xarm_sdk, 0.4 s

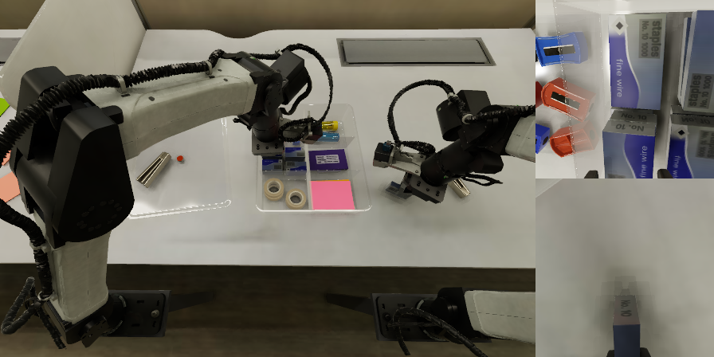R 259 -307 45, 4 10 -99, 87 -48 -1, 12. L 363 -1 56, 17 -11 -98, -99 -1 -17, 34. Camera 51 1 548, 42 1 -91, 1 -100 -1
right.set_servo_cartesian([259.2, -307.0, 44.9, -179.3, -6.3, 61.0])
right.set_gripper_position(108)
left.set_servo_cartesian([363.4, -0.7, 56.2, -170.4, -6.2, -90.4])
left.set_gripper_position(305)

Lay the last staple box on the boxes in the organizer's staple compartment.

right.set_servo_cartesian([291.9, -248.4, 122.6, -195.8, -7.1, 72.6])
right.set_gripper_position(0)
left.set_servo_cartesian([359.0, 32.4, 120.2, -172.5, -6.5, -79.5])
left.set_gripper_position(562)
